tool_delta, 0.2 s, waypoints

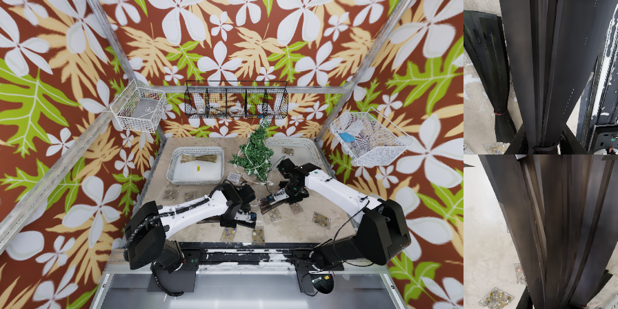R 265 704 288, 1 100 -1, -29 1 96, 26. L -12 705 193, -2 100 0, -12 0 -99, 27. Camera 800, 0 78 63, 100 0 0

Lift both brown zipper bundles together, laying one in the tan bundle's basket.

R508492499500500502474 L465482497500501500473
